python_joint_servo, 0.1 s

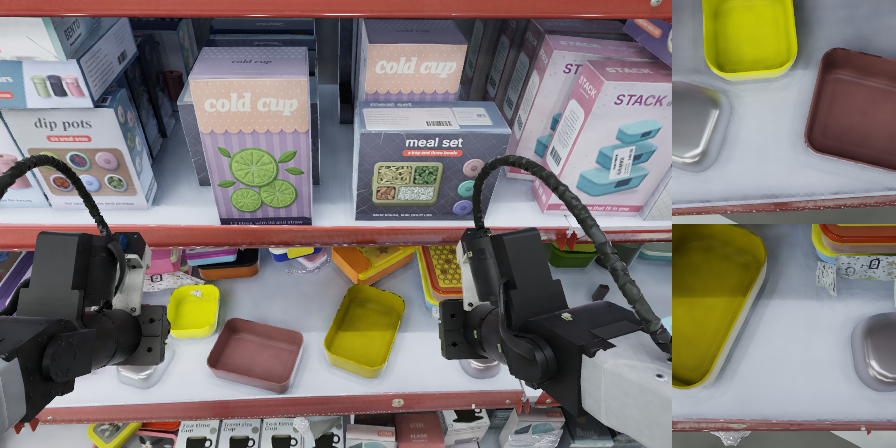R joints 15 52 23 -22 9 11, 249 -188 271, 64 2 -77, 2 -100 0, 41. L joints -4 50 22 -23 -2 -2, 246 219 269, 62 -1 -78, -1 -100 0, 41. Camera -84 -9 757, 73 -3 -68, -2 -100 1
right.servo_j([0.269, 0.914, 0.395, -0.377, 0.158, 0.194])
right.gripper.move(0.041)
left.servo_j([-0.071, 0.879, 0.384, -0.403, -0.032, -0.042])
left.gripper.move(0.041)

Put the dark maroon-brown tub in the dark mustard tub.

right.servo_j([0.272, 0.921, 0.400, -0.375, 0.172, 0.207])
right.gripper.move(0.040)
left.servo_j([-0.078, 0.876, 0.381, -0.376, -0.050, -0.060])
